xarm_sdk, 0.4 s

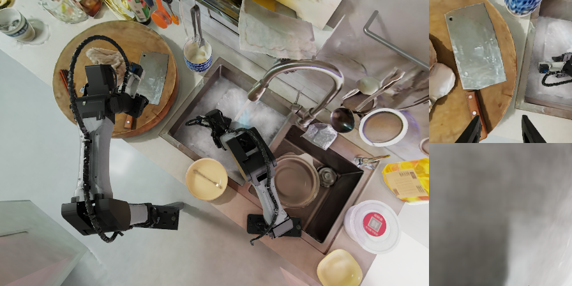R 425 -9 -117, 55 5 -83, 81 -26 53, 22. L 385 261 210, 46 -17 -87, -35 -94 0, 46. Camera 101 -3 952, 20 1 -98, 7 -100 0
right.set_servo_cartesian([424.7, -9.2, -116.9, 147.6, -10.3, 78.9])
right.set_gripper_position(201)
left.set_servo_cartesian([384.7, 261.3, 209.6, 180.0, -29.3, -20.4])
left.set_gripper_position(416)

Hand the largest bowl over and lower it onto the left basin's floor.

right.set_servo_cartesian([373.6, -13.2, -32.1, 150.7, -11.7, 70.2])
right.set_gripper_position(208)
left.set_servo_cartesian([384.8, 261.5, 209.5, 180.0, -29.3, -20.3])
left.set_gripper_position(421)
